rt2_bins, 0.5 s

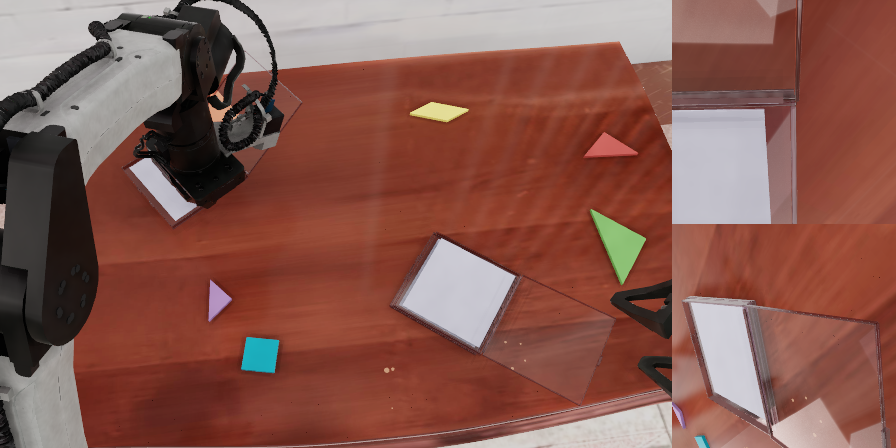R 199 -313 92, 49 54 -69, -48 -49 -73, 93. L 382 152 52, -3 1 -100, -75 -66 2, 2. Camera 4 -2 705, 46 0 -89, 0 -100 0

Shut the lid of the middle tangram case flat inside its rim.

0 125 124 105 139 121 127 1 126 125 128 128 128 104 255
